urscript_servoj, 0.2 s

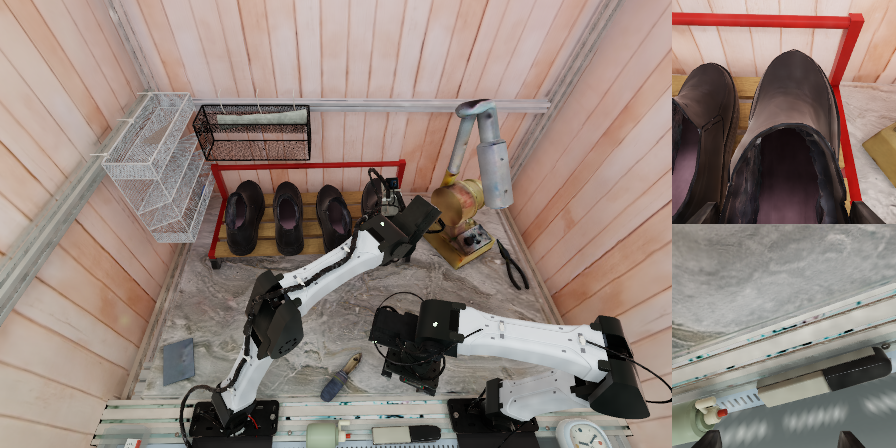R joints 71 79 64 -74 -10 93, 48 -80 131, -16 7 -98, -38 -93 -1, 60. L joints -54 121 120 -45 -45 -39, 410 -61 265, 86 2 -50, 5 -100 3, 67. Camera -120 78 871, 64 -2 -77, -1 -100 1
servoj([1.2358, 1.3868, 1.1130, -1.2829, -0.1659, 1.6318]) # right
rq_move(90) # right
servoj([-0.9498, 2.1200, 2.0990, -0.7883, -0.7919, -0.6778]) # left
rq_move(71) # left

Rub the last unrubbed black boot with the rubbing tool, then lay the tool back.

servoj([-0.9043, 2.2142, 2.1466, -0.6551, -0.7378, -0.6429]) # left
rq_move(182) # left
